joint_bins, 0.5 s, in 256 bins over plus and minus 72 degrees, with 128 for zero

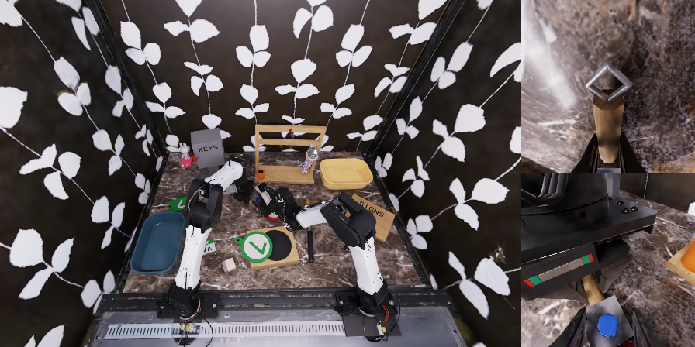R joints 40 124 62 38 -9 -3, 408 68 45, 59 69 -42, 76 -66 -2, 43. L joints -20 133 111 -65 8 -96, 422 118 23, -3 -14 -99, 96 -26 1, 20. Camera -131 74 873, 64 -2 -77, -1 -100 1

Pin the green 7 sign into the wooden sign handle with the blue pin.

128 128 128 128 128 128 119 128 128 128 128 128 128 17
